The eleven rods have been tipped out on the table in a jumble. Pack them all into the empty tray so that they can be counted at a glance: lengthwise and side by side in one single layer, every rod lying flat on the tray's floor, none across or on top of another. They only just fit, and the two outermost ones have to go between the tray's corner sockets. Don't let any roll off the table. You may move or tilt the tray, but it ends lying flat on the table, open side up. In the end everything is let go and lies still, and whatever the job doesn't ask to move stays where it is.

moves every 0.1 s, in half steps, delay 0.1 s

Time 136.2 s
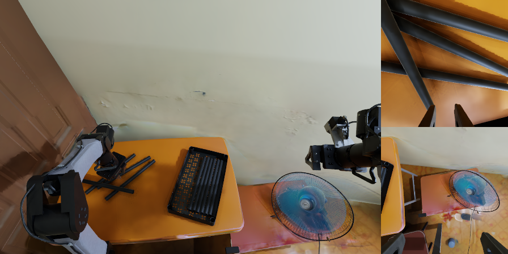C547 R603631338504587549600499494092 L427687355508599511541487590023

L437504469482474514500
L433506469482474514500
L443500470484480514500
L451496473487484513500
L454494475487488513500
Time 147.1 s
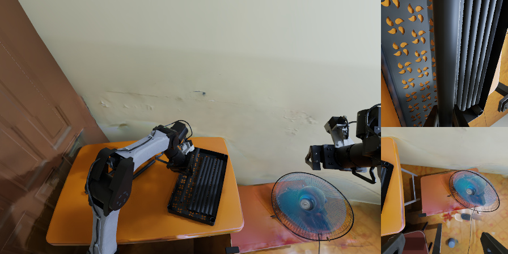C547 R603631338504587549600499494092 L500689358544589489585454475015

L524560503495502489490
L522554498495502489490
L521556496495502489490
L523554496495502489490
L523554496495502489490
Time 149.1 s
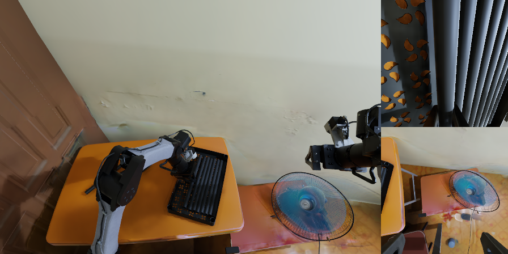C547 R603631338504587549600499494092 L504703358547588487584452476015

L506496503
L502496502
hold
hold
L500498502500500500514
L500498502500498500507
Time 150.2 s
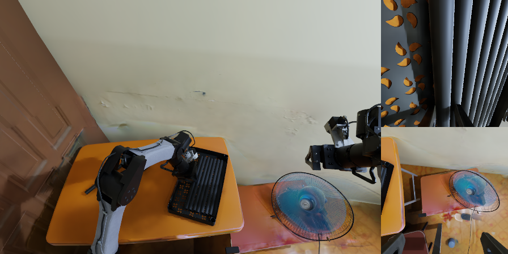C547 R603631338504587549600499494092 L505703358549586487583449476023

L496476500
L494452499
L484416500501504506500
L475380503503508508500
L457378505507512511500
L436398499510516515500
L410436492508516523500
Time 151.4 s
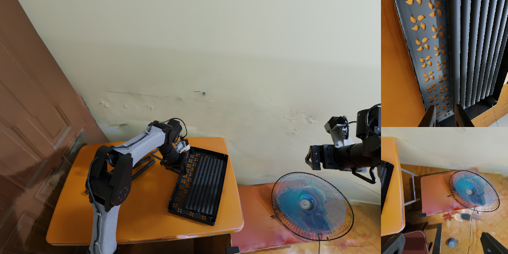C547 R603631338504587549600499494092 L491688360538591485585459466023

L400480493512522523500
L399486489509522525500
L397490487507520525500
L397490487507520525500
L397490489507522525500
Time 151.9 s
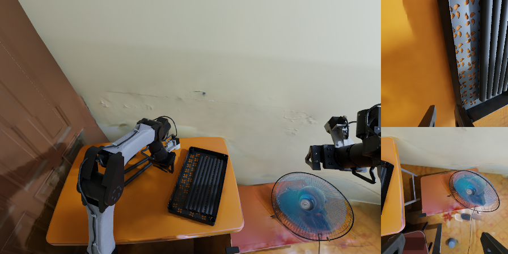C547 R603631338504587549600499494092 L477688362528595489584469456023

L397490489509522525500
L399492487509522525500
L401492487509522525500
L404494494512522523500
L403496500514522522500
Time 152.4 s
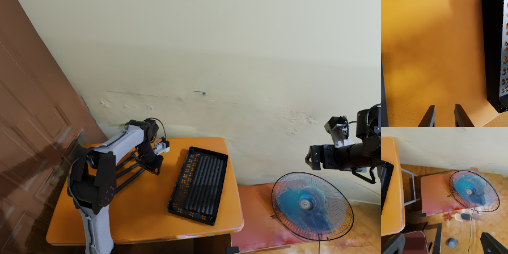C547 R603631338504587549600499494092 L462691361518598490583480447023

L405498504516522522500
L407498508518522522500
L430492511516518518500
L436492511516518518500
L438490511516516516500
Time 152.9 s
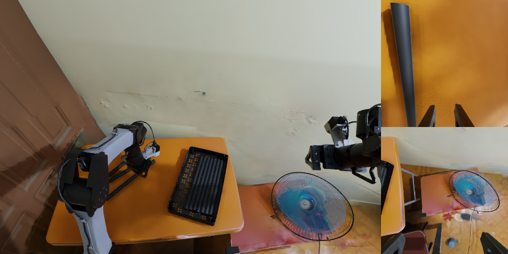C547 R603631338504587549600499494092 L449694360509599493579488440023

L437492507514516516500
L447488508512512515500
L453486509511510513500
L457486507511508511500
L455486505509508511500
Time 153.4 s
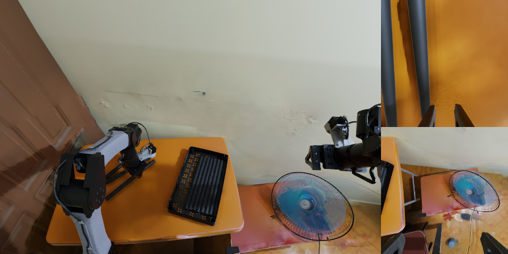C547 R603631338504587549600499494092 L443696361506600497576494435023

L455486503509506511500
L457484505509506511500
L459484504507506511500
L459484504507506511500
L464482502507506511500
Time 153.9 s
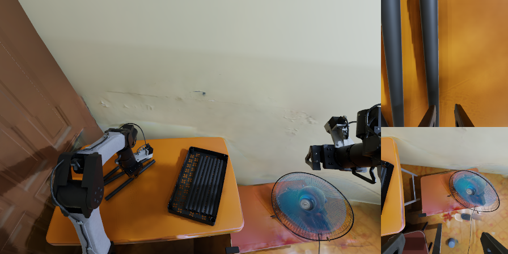C547 R603631338504587549600499494092 L439697362505600498575495434023

L470482501505504511500
L474480501505504511500
L476480501505502509500
L476480501505502509500
L476480499505502509500
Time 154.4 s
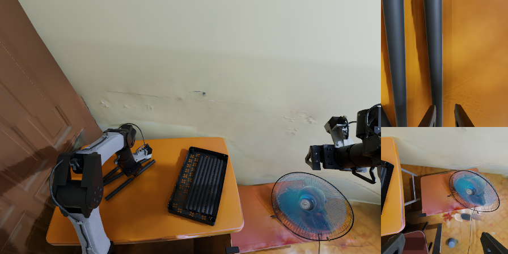C547 R603631338504587549600499494092 L438697362504600499574496433023

L480482500505502509500
L486488498503502506500
L492496497
L496502496
L499504494
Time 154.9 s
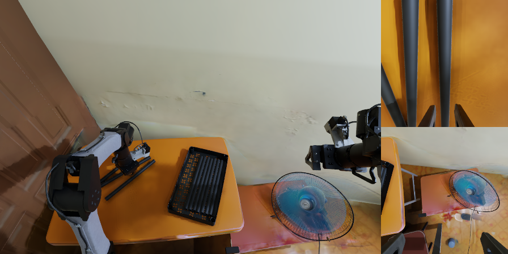C547 R603631338504587549600499494092 L435694363500600502573501432023

L501504494
L500502496
L502502498
hold
L500516498498500500515
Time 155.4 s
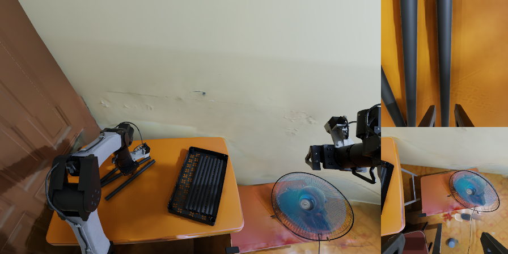C547 R603631338504587549600499494092 L435694362500600502573501432023

L500530498498500500515
L500534500498500500508
L499536508
L500534514
L501538512
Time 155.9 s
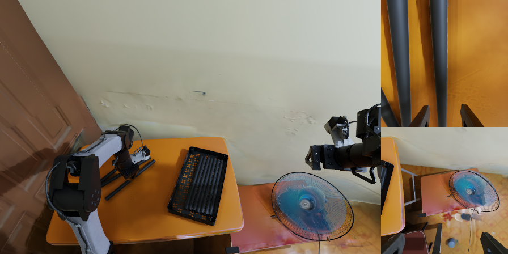C547 R603631338504587549600499494092 L435697360500600500573500432037

L501534512
L499536510
L499538510
L499542508
L499544508
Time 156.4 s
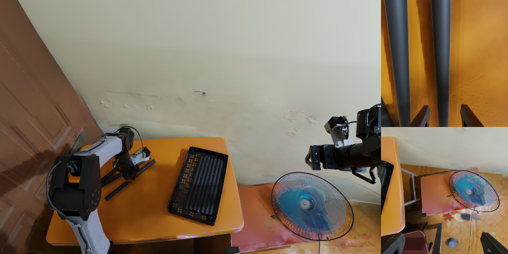C547 R603631338504587549600499494092 L435700361500600502573501432037

L501536508
L501530508
L501526508
L499524508
L499524506
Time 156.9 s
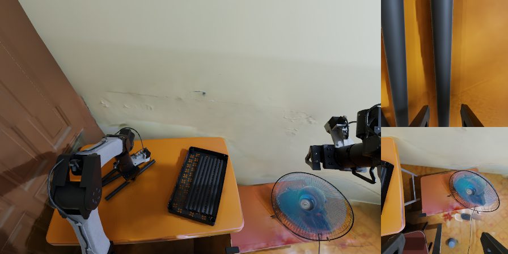C547 R603631338504587549600499494092 L435701361500600502573502432037

L500524504
L500520504
L500512504
L500504502
hold
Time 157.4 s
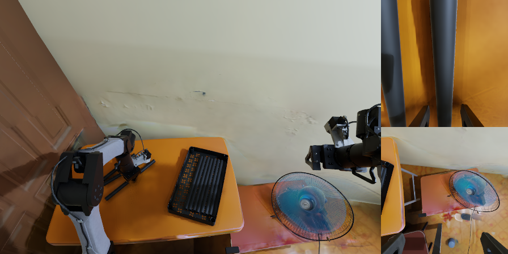C547 R603631338504587549600499494092 L435704362500600501573501432037

hold
hold
hold
L500500498498500500462
L500500498498500500462
L500500500500500500484
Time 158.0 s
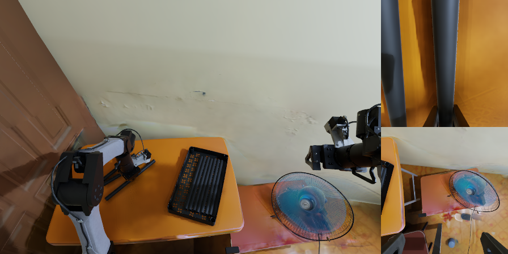C547 R603631338504587549600499494092 L435705362500600501573501432016

L500500500500500500485
L500500500500500500485
L500476498
L500452498
L500422498
L502392500
L502404500
L501426492
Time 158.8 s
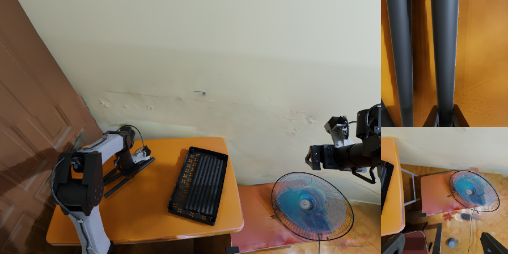C547 R603631338504587549600499494092 L435699363500600500573500432016

L500452484
L500464486
L501464492
L500464496
L500466500
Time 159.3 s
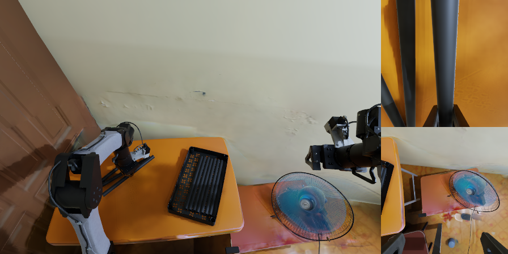C547 R603631338504587549600499494092 L435695362500600499573499432016

L500474502
L500486502
hold
hold
hold
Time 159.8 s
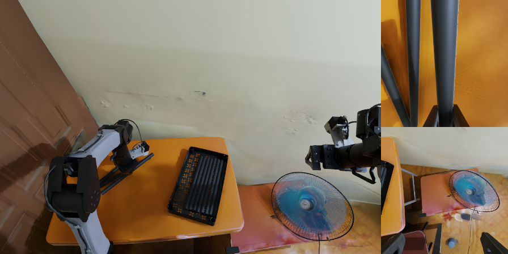C547 R603631338504587549600499494092 L435691362500600501573501432016

L500504502
L500504502
L500504502
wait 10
L522492502496496498490
L542480503495492493490
L562472501489488489490
L577474490482482484490
L589482477474480479490
L590488471472476477490
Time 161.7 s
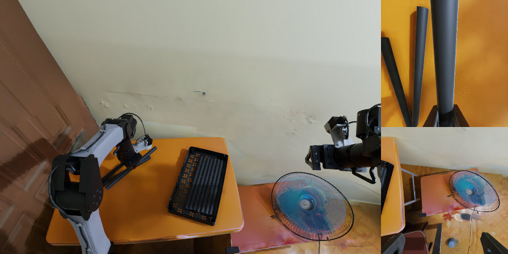C547 R603631338504587549600499494092 L440685366502600503576500435016

L592490470471474475490
L594492470473474473490
L596496472473474473490
L598498470473476473490
L597500474473476473490
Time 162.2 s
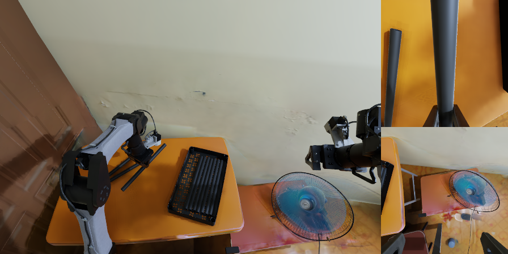C547 R603631338504587549600499494092 L454683365515599496582486444016

L599502475473476473490
L599502477475474473490
L599502477475474471490
L599500480477474471490
L600500489479474470490
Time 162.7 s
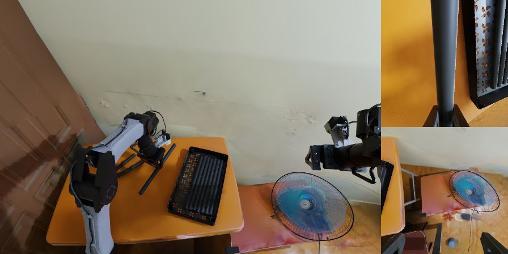C547 R603631338504587549600499494092 L469683363528595489585470456016

L603500495483476470490
L607500499485476468490
L606500501489478471490
L606502501489482473490
L603514499490486479490
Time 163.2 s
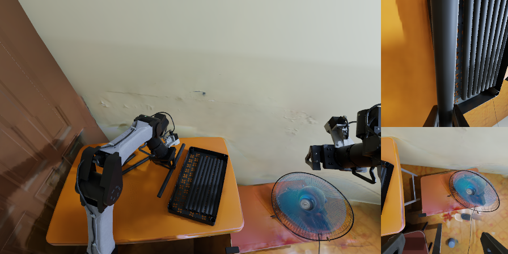C547 R603631338504587549600499494092 L483682362541590488585457469016

L599526499490490485490
L585544499493494487490
L570556502493494489490
L552560502495496489490
L537566496493496491490
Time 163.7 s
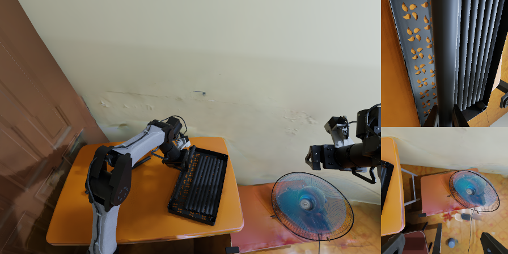C547 R603631338504587549600499494092 L496687363545589488584454473016

L529564491493498493490
L527556491493498491490
L527540491495500491490
L527538489493500491490
L526536487493500493490
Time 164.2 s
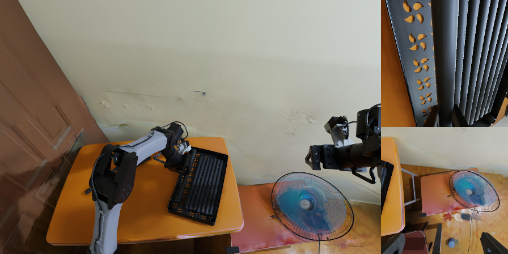C547 R603631338504587549600499494092 L497696364546588489584453474016

L524538484493500493490
L524534482491502493490
L526532483491502493490
L526534483491502493490
L532530479491500493490
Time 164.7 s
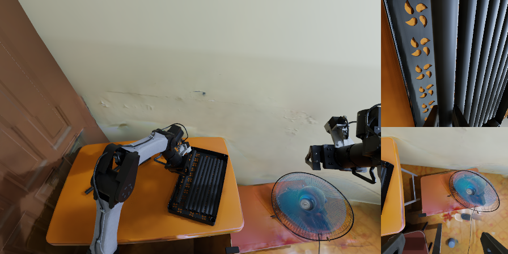C547 R603631338504587549600499494092 L497699364546588490584453474016

L535526478491500493490
L533522477491502493490
L528522479491502493490
L524522480490500495490
L522520480491500493490
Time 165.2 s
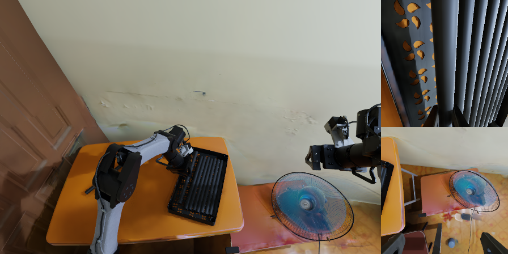C547 R603631338504587549600499494092 L499700364546588490584453473016

L522518480491500493490
L522518480490500495490
L518516482492500495490
L513510487494500495490
L505504494
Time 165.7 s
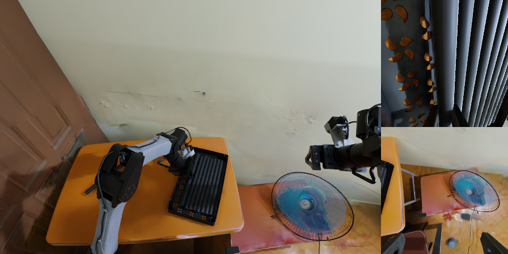C547 R603631338504587549600499494092 L501702361547587487583451475016

hold
hold
hold
L500498502500500500514
L498500502500500500507
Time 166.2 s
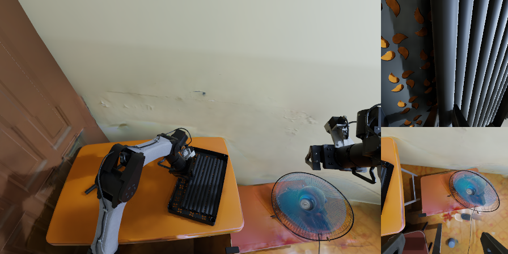C547 R603631338504587549600499494092 L502703361548586486583450476016

L498500502500500500505
hold
hold
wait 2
L498476502
L496452502
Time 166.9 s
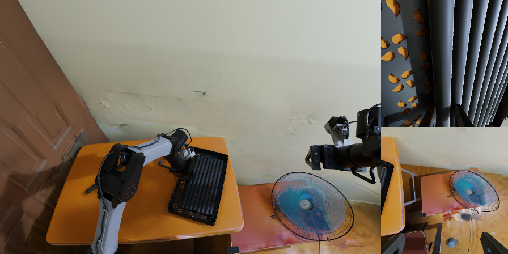C547 R603631338504587549600499494092 L502703361549586486583449476023

L488416503502504504500
L477382504503510508500
L457388503507514511500
L432410495506518517500
L407444486504518523500
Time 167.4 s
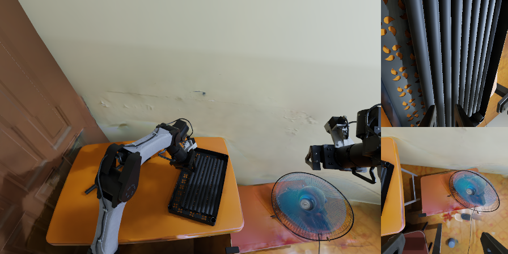C547 R603631338504587549600499494092 L502691364548586486582450472022

L399456487505520525500
L398460493510522523500
L400462495512524521500
L402462497514526522500
L404462498516526522500
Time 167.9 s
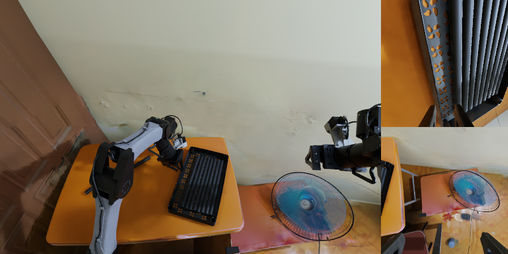C547 R603631338504587549600499494092 L487690365539590482583457465022

L404462498516526522500
L404462498516526522500
L402462495516526522500
L400464495516526522500
L400466491514526522500
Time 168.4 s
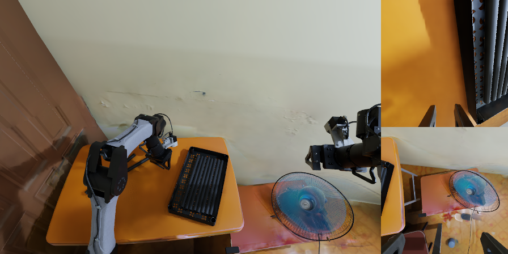C547 R603631338504587549600499494092 L473690368529594485582467453022

L399472487512526523500
L399478483510526523500
L401480481510526523500
L401480483510526523500
L403480487514528524500
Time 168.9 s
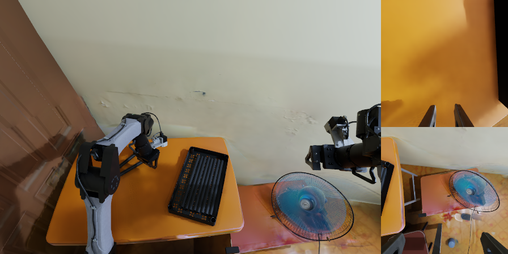C547 R603631338504587549600499494092 L458691369520597488578476442022

L404482494516528522500
L406484498518528522500
L407486506520526520500
L409488508520526520500
L431482507518522518500
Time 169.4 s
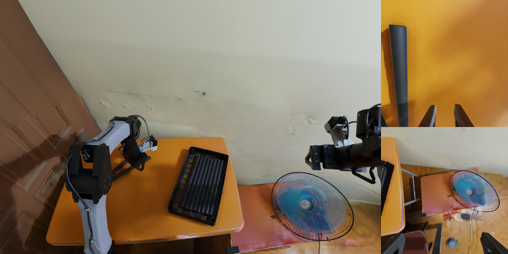C547 R603631338504587549600499494092 L443694369512599490572484433022

L437480505518520518500
L441480506516520516500
L439480505516518516500
L447476504514514516500
L452476501512512515500
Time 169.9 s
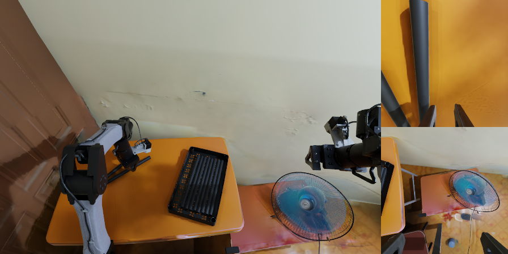C547 R603631338504587549600499494092 L434697370507600495567491426022

L458472501511510513500
L458472499511508513500
L456474499511508513500
L460474498509508513500
L460474498509508511500
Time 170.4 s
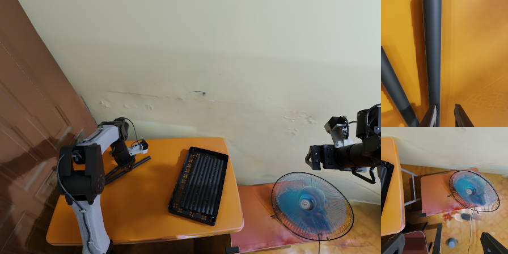C547 R603631338504587549600499494092 L430698371505600497564494423022

L460474498509506511500
L466472496507506511500
L472472495507504511500
L479470494507504511500
L479470494507504511500
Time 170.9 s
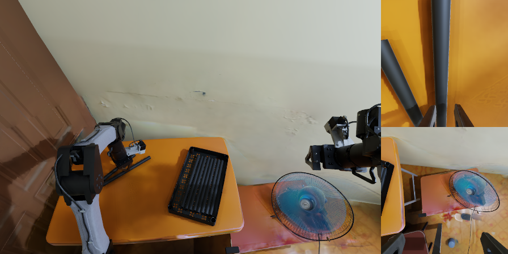C547 R603631338504587549600499494092 L428699372505600498563495422022

L479470494505504511500
L479468494505504511500
L481472494505502511500
L487482493501502506500
L493494491
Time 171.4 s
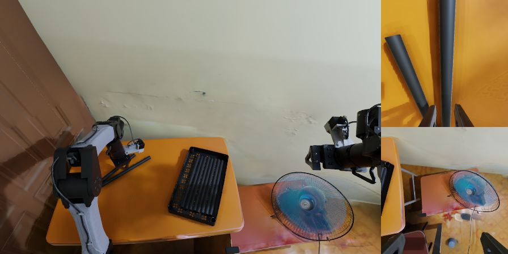C547 R603631338504587549600499494092 L426695372501600503562501421022

L497504490
L501506490
L501506490
L503506490
L503506492
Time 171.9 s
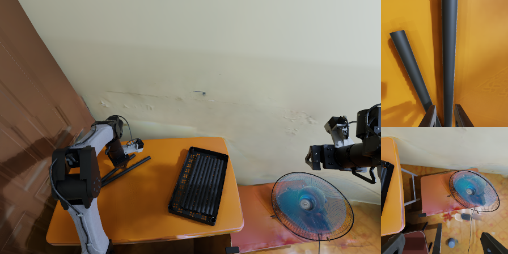C547 R603631338504587549600499494092 L425694372500600503561502421022

L503506494
L502506496
L502506498
L502504500
L502504500
L502504500
L502504500
L502504500
L502504500
L502504500
hold
L502520500500498500515
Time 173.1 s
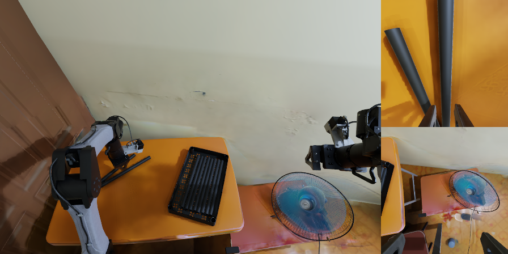C547 R603631338504587549600499494092 L425694371500600501561501421022

L502532500500498500515
L502534504500498500508
L502532516
L501526524510500501500
L501524524510500501500
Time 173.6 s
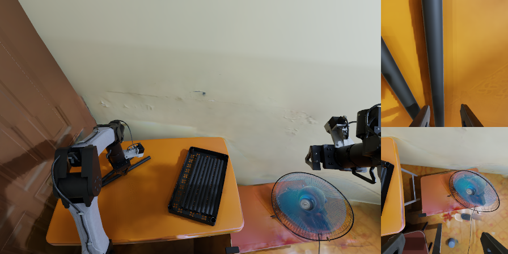C547 R603631338504587549600499494092 L425699368501600496561497421036

L501518524510500501500
L501516526510500501500
L501518524510500501500
L504520523510500501500
L504522521510500501500
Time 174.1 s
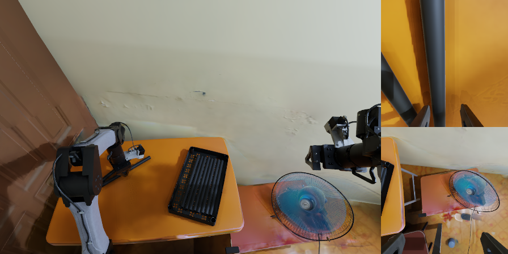C547 R603631338504587549600499494092 L425702368500600497561497421036

L502516522510498501500
L501510524510498501500
L501506524510498501500
L502504522510500501500
L502504522510498501500
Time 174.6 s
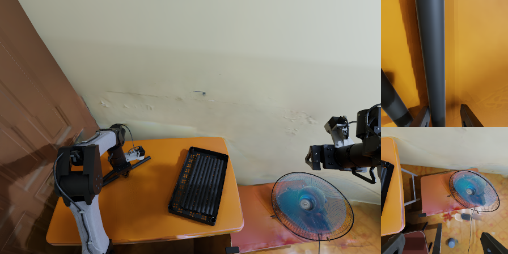C547 R603631338504587549600499494092 L425704368500600497561497421036

L502504520508498501500
L502502518508498501500
L501502512
L501500508
hold
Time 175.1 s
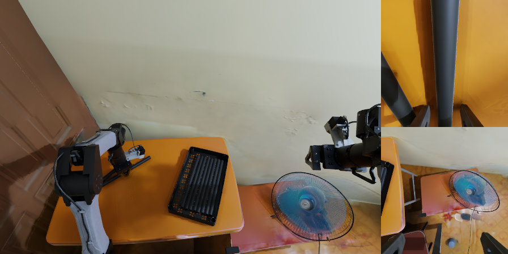C547 R603631338504587549600499494092 L425705371500600501562501422036

hold
hold
hold
L500500498498502500463
L500500498498502500463
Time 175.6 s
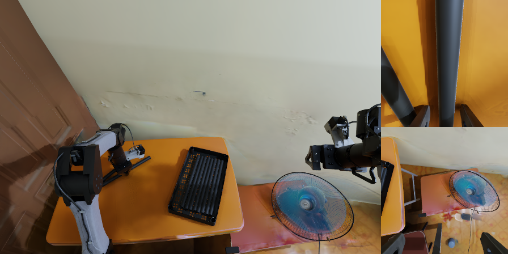C547 R603631338504587549600499494092 L425705371500600502563501422026

L500500498498502500485
L500500498498502500485
L500498498500502500485
L500476498
L500452498
L500422498
